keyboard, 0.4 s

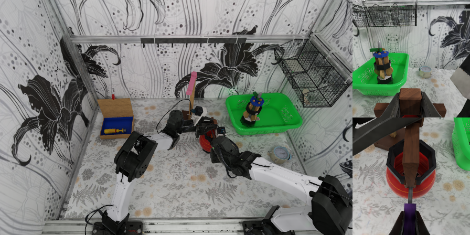R 186 779 448, -7 69 72, 99 0 11, 16. L 167 707 539, 99 -3 10, 10 0 -99, 25. Camera 919, 0 78 63, 100 0 0

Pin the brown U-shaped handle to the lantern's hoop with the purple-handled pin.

R> a1 f1 w11 x16 L> x25
